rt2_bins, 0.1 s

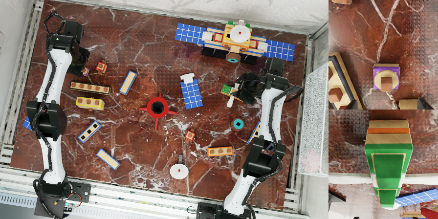R 469 -281 76, 13 48 -86, -97 25 -1, 47. L 468 316 60, 0 1 -100, 99 -16 -1, 53. Camera 126 -62 1361, 17 3 -98, 15 -99 0

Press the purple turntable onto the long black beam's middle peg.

0 128 128 128 128 128 128 126 128 128 121 128 128 128 109
